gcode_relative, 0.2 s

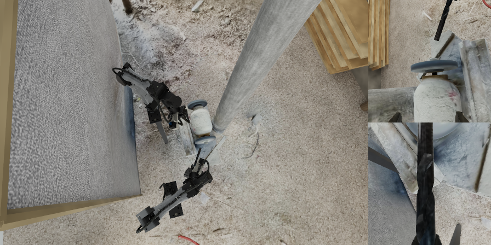R 167 -153 1359, 15 62 -77, 78 -55 -30, 11. L 173 84 1507, 40 -64 -65, -81 8 -58, 46. Camera 85 -245 2701, 7 27 -96, 97 -24 0

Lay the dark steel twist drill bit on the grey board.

T1 G91 G1 X18.2 Y-0.7 Z-15.4 A-2.2 B1.4 C-7.8 S0.0
T2 G91 G1 X0.6 Y0.5 Z-0.5 A-0.2 B0.2 C0.5 S46.9
